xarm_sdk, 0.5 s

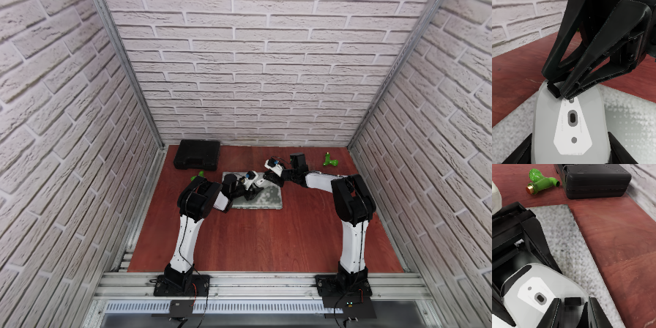R 466 -39 75, 33 81 -48, 94 -32 11, 26. L 435 4 39, 50 -83 -24, -86 -51 -1, 59. Camera -130 81 879, 64 -2 -77, 0 -100 2
right.set_servo_cartesian([466.0, -38.7, 75.2, 166.8, -60.2, 82.6])
right.set_gripper_position(243)
left.set_servo_cartesian([435.3, 3.9, 39.3, -177.6, -76.0, -61.6])
left.set_gripper_position(538)

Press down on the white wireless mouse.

right.set_servo_cartesian([461.6, -38.0, 102.9, 165.1, -61.2, 84.8])
right.set_gripper_position(254)
left.set_servo_cartesian([436.1, 6.4, 27.9, -179.6, -73.8, -58.2])
left.set_gripper_position(171)
